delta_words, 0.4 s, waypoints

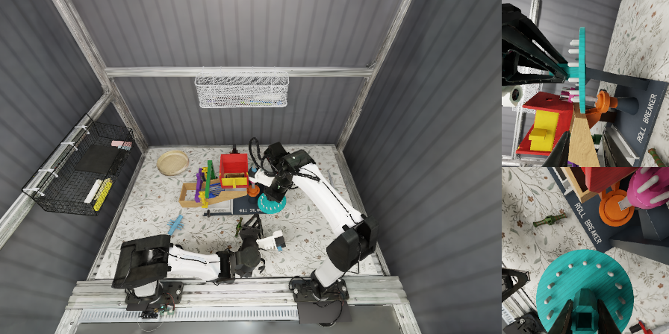R 72 674 401, -23 97 12, 49 1 87, 22. L 19 715 326, 25 8 96, 21 97 -13, 29. Camera 894, -1 78 63, 100 1 0

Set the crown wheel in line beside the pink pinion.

R right 0 tipaway 0 close 22 L right 2 away 7 tipaway 0 open 1
